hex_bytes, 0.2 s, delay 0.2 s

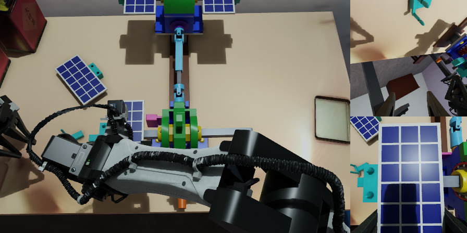R -111 688 231, 2 85 52, 100 -3 1, 78. L -336 707 250, 61 73 -29, 76 -45 48, 44. Camera 856, -1 91 41, 100 1 0

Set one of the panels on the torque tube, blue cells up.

7FA81B7FB8008008009CD800800800800800800888
